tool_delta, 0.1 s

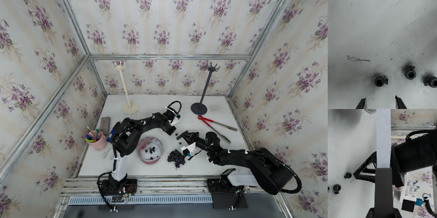R 138 748 421, -77 24 59, -18 -97 16, 17. L 59 825 503, 28 92 26, 70 -1 -71, 32. Camera 874, 1 76 65, 100 -1 0

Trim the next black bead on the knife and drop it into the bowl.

R500500500500500500483 L502496524502504498501
